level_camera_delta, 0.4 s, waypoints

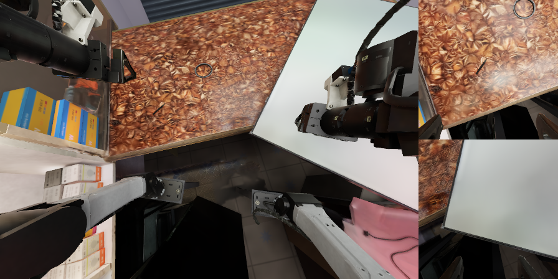R 249 350 150, 8 92 38, 97 1 -24, 56. L -248 253 253, 4 89 46, 99 2 -14, 93. Camera 559, -6 95 30, 100 6 0

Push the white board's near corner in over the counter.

R475545490503516499486
